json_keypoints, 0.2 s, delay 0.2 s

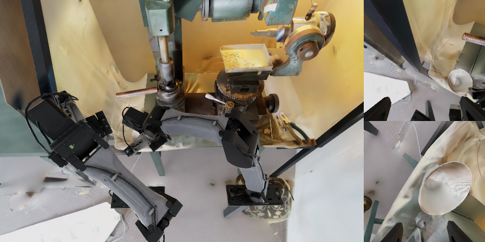R 207 172 109, 30 18 -94, 73 59 35, 58. L 138 334 322, 61 33 -72, 47 -88 0, 92. Camera -155 38 823, 53 1 -85, -1 -100 -2
{"right": {"points": [171.6, 150.3, 221.1, 178.5, 149.7, 95.1, 235.5, 195.2, 122.0]}, "left": {"points": [64.5, 293.8, 408.2, 164.7, 284.6, 322.1, 111.6, 383.2, 322.5]}}

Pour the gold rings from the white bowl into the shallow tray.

{"right": {"points": [167.5, 149.6, 240.8, 176.1, 155.6, 115.1, 232.6, 199.4, 144.9]}, "left": {"points": [64.3, 293.5, 408.3, 164.5, 284.5, 322.2, 111.3, 383.0, 322.8]}}
